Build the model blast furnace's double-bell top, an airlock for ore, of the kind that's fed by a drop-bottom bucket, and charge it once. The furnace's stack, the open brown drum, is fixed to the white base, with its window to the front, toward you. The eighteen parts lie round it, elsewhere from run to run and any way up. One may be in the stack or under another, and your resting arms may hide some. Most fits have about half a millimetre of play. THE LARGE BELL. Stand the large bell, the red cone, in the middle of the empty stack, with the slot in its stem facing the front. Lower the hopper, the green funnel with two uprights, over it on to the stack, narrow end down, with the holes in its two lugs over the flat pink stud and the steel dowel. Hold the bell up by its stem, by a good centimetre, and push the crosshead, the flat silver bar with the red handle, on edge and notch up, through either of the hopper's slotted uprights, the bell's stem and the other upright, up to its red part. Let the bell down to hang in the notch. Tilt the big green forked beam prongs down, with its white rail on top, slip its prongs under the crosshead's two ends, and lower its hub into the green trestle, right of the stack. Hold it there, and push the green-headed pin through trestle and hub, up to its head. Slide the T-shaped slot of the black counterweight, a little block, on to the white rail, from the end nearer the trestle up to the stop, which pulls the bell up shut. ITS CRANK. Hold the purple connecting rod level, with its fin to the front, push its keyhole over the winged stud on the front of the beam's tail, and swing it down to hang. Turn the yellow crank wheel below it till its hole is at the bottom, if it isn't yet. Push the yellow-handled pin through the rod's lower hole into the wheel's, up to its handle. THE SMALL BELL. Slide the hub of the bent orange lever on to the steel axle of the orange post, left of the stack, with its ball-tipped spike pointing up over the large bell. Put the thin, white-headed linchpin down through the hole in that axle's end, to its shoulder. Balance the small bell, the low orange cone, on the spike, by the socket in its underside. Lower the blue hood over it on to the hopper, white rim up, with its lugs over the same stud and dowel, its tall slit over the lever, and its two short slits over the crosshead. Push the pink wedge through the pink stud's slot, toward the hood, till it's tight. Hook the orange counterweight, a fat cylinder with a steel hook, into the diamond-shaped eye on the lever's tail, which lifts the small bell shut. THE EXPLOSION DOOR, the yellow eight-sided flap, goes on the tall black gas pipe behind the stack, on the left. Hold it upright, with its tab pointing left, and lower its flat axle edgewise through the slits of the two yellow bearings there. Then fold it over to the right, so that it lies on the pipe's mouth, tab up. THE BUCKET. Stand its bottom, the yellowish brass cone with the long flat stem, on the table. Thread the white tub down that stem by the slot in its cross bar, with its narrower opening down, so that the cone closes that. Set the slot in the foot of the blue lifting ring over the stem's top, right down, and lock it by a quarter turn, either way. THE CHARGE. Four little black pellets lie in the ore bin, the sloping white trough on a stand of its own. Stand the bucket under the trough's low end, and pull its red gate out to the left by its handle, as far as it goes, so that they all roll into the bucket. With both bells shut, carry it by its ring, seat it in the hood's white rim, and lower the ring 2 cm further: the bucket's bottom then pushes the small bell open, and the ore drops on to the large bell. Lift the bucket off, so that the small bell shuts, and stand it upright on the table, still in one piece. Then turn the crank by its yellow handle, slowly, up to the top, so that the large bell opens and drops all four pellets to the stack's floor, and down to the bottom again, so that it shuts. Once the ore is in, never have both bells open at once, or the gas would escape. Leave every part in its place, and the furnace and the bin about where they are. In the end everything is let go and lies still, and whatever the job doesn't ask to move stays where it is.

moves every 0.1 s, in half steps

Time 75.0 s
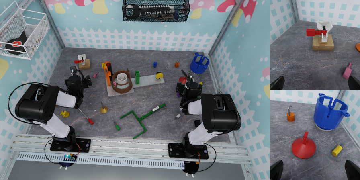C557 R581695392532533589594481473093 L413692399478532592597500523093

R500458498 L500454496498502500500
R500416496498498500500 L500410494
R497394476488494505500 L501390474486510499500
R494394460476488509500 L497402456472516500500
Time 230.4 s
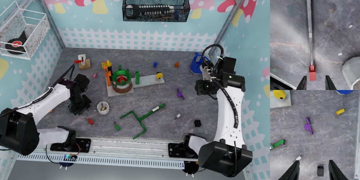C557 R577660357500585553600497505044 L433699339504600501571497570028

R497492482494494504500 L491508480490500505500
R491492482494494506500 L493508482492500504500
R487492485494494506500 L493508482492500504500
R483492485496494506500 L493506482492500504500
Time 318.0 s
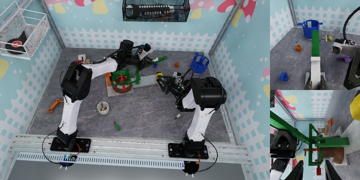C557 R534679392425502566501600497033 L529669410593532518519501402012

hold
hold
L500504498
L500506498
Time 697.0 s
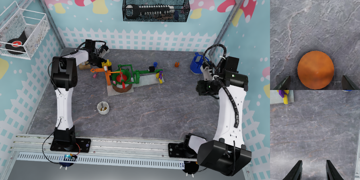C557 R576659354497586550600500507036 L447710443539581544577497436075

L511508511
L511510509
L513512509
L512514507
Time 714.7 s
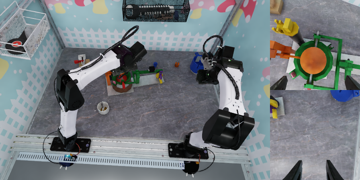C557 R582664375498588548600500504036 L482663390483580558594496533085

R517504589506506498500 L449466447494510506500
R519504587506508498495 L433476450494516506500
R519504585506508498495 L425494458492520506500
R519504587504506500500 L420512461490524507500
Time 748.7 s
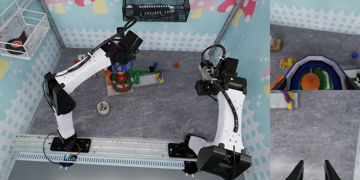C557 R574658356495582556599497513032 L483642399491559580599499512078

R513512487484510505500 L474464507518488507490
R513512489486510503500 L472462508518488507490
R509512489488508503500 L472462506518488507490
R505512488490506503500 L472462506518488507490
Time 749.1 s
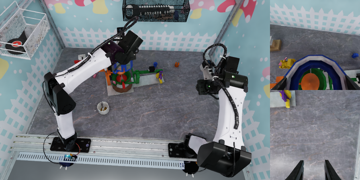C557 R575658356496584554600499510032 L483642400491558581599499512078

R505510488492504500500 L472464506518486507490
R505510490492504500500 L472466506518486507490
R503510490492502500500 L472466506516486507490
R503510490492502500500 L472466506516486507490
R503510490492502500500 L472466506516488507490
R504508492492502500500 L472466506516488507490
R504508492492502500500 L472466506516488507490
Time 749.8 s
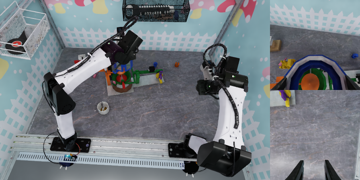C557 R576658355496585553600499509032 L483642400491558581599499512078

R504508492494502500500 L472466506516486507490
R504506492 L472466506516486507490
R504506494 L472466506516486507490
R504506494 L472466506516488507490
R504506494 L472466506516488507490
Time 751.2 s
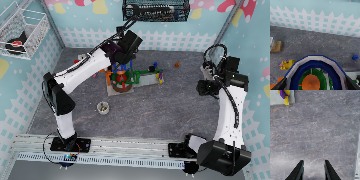C557 R576659355496586551600500508032 L482641400490557582599499512078

L478474505514490507490
L476474503512488507490
L476474503512488507490
L476476503512488507490
L476474503512490507490
L478474503512490507490
L478474503512490507490
L478474503512488507490
L478474503514488507490
L478474503514490507490
L478474505512490507490
L476476505512490505490
L476474505512488505490
L468466506519486509490
L462456508523482511490
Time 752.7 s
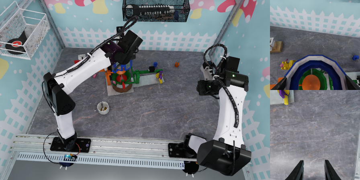C557 R576659355496586551600500508032 L482641400490556582599500513078

L462458508523482511490
L466462508519484509490
L476472505514488507490
L482480503510492505490
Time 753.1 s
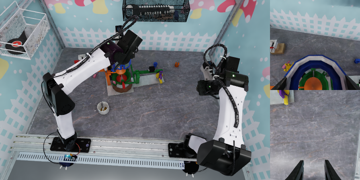C557 R576659355496586551600500508032 L481639400487554583599500515078

L486484503508494504490
L488488501506494504490
L488488503506494504490
L488488503506494504490
L488488503506494504490
L486486503506494504490
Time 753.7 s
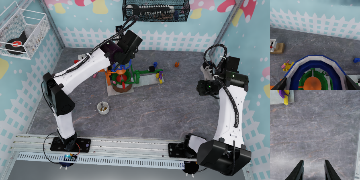C557 R576659355496586551600500508032 L481639400488554583599500514078

L486486503506494506490
L484486503508494506490
L484486503508492506490
L484484503508492506490
L484486503508492506490
L484486503508492506490
L484484503508492506490
L484486503508492506490
L484484503508492506490
L484484503508492506490
L484484503508492506490
L484484503508492506490
L484486503508492506490
L484486503508492506490
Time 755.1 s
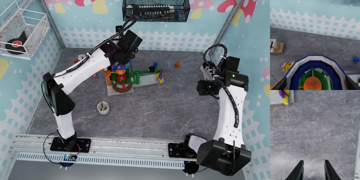C557 R576659355496586551600500508032 L481639400488554583599500514078

L486486503506494506490
L486488503506494504490
L488488503506494504490
L488498501506494504490
L488508499506494504490
L488518497506494502490
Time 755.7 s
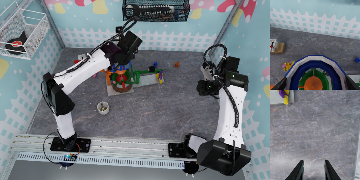C557 R576659355496586551600500508032 L481641400487555583599501515078

L488520497506496502490
L490516499508496498490
L492512498510496495490
L494510502510496495490
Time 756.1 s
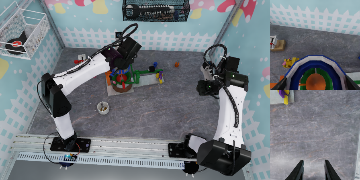C557 R576659355496586551600500508032 L480647398487555582599502514078

L496508504510496497490
L498506504510494497490
L496500504508494498490
L494500502508494498490
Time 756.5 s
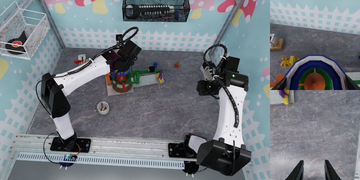C557 R576659355496586551600500508032 L480649399487555583599501514078

L494502504508494498490
L492508502508496500490
L492506502508496500490
L492498502508496500490
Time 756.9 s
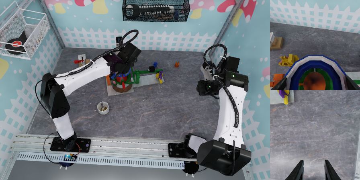C557 R576659355496586551600500508032 L480653398487555582599501515078

L494488504508496500490
L494486504508496500490
L492486502508496500490
L492486502508496500490
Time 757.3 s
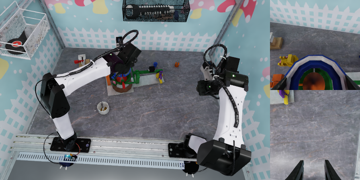C557 R576659355496586551600500508032 L480653399488555583599500515078

L492488502508496500490
L490488503506496502490
L490490503506494502490
L490490501506494502490
L490490501506496502490
L490490503506496502490
L490490501506496502490
L490490501506496502490
L490490501506496502490
L490490501506496502490
L490492503506494502490
L490494503506494502490
L490494503506496502490
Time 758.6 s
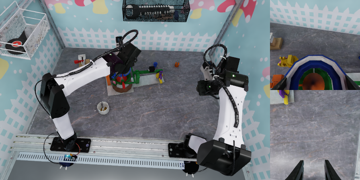C557 R576659355496586551600500508032 L480652399488554583599500515078

L492494502506496502490
L492494500504496502490
L492492502506496502490
L492492502506496502490
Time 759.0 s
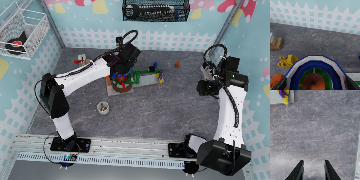C557 R576659355496586551600500508032 L480653399488554583599500515078

L492492502506496502490
L492492500504496502490
L492492500504496502490
L492492500
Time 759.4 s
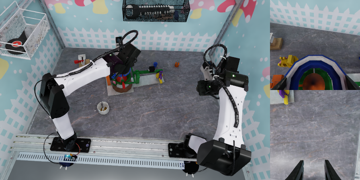C557 R576659355496586551600500508032 L480652399487553584599500515078

L494494500
L494494500
L494494500
L494494500
L494494500
L494494500
L496496500
hold
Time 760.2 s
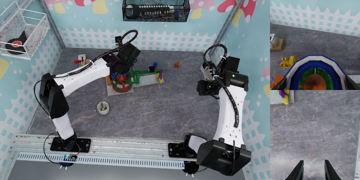C557 R576659355496586551600500508032 L479651399486552584599500516078

hold
hold
hold
L498508502
L496512504500498500490
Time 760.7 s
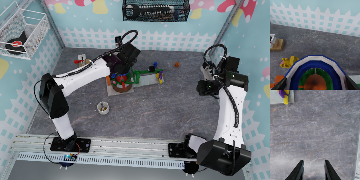C557 R576659355496586551600500508032 L479652399486552584599500517078

L496510504
L496504504
L498500506
L498502504
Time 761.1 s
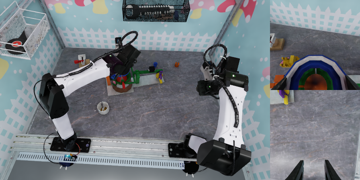C557 R576659355496586551600500508032 L479653399486552584599500517078

L496500504
L496502504
L496502504
L496502504
L496500504
L498500504
hold
L498508502
L498514504
L498514504
L498512504
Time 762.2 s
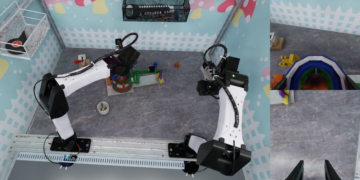C557 R576659355496586551600500508032 L479655399485552584599501517078

L498512504
L498512504
L498512502
L500510504
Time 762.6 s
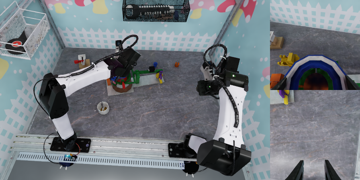C557 R576659355496586551600500508032 L479657399485552584599501517078

L500510502
L500508502
L500504502
hold
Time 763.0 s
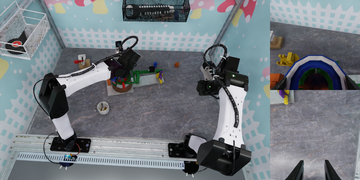C557 R576659355496586551600500508032 L479658399485552584599501517078

hold
L500506502
L498510502
L500510502
L500506502
hold
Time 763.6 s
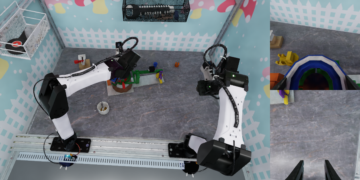C557 R576659355496586551600500508032 L479659399485552584599501517078

hold
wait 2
L500508502
L500516500
L498522500
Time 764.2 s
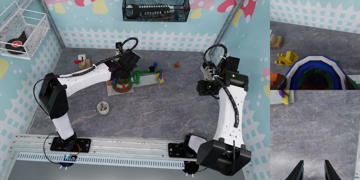C557 R576659355496586551600500508032 L479660399485552584599500517078

L498522500
L500518502
L500518502
L500516500
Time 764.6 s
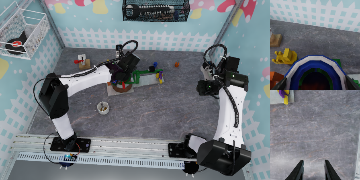C557 R576659355496586551600500508032 L479663399485551584599500517078

L498516500
L498518500
L498516500
L498510500
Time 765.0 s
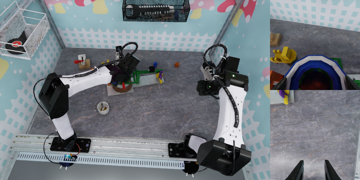C557 R576659355496586551600500508032 L479665399485551585599500517078

L500506500
L500506500
L498506500
L500506500
L500506500
L498504500
L500504500
L500506500
L500504500
L500504500
L498506500
L500506500
L500508500498500500509
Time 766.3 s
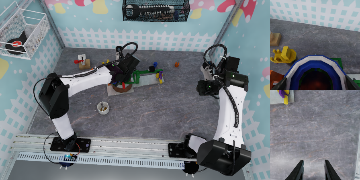C557 R576659355496586551600500508032 L479665399485551585599500517078

L500510500
L500516500
L500522500
L500524500
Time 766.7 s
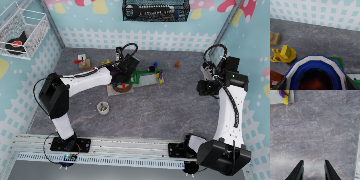C557 R576659355496586551600500508032 L479666399486551585599499517078

L500520500
L500514500
L500512502
L500510502
L500510502
L500510502
L500510500
L500510500
L500510502
L500510502
L500510500
L500510500
L500510500
L500506500
L500500500500500500500
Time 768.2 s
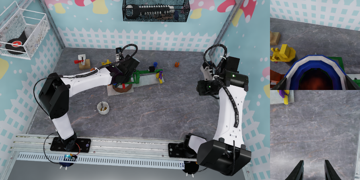C557 R576659355496586551600500508032 L479667399486551585599499517078

L500500500500500500514
L500502500500500500514
L498504498498500502509
L498506496
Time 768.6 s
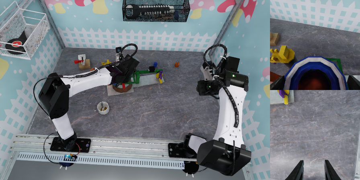C557 R576659355496586551600500508032 L479666399486550585598497517091

L496508496
L496508496
L496506496
L496508496
L496508496
L496508496
L496508496
L496508496
L496508496
L498508496
L498506496
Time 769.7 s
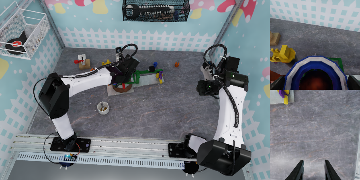C557 R576659355496586551600500508032 L479667399486551585598499517091

L500504498
hold
hold
hold
L505486480
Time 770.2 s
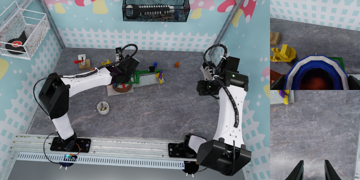C557 R576659355496586551600500508032 L478667399485551585598500518091

L508468461
L512448437
L520428421
L518422403504498496495
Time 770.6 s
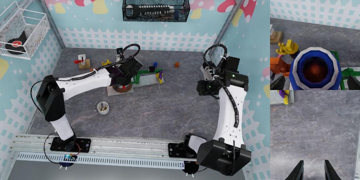C557 R576659355496586551600500508032 L481660390487551585599499516091

L512428395502496498495
L502442398500494502495
L495452406498494504495
L486470433498494506495
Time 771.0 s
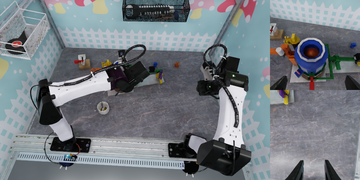C557 R576659355496586551600500508032 L486650375489551585599496515084

L457490454496500506495
L434506468494508506495
L417520483490514507495
L420528501488520505495
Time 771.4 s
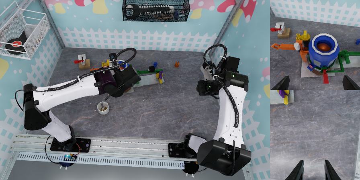C557 R576659355496586551600500508032 L474649370490552585599499513077

L439536514488524503495
L451548517486530505495
L459548516486534503495
L475540515488530501495
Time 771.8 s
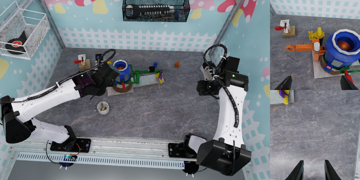C557 R576659355496586551600500508032 L459655372494557582600501507071

L477536515490532501495
L475538517490536501495
L477538513490532501495
L475534515492534498495
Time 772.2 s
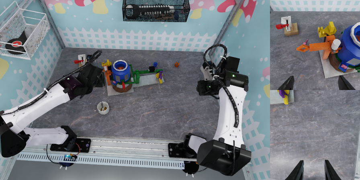C557 R576659355496586551600500508032 L449660375499561579600503499064

L477534517492536498495
L471540518490536499495
L467540518490538499495
L469538518492542496495
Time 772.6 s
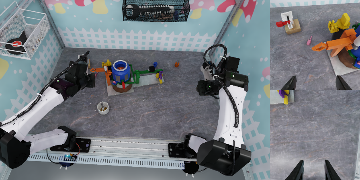C557 R576659355496586551600500508032 L437666377505566575600503491057

L481532515494540496495
L483530515494542496495
L481530519496546496495
L473534522496542496495
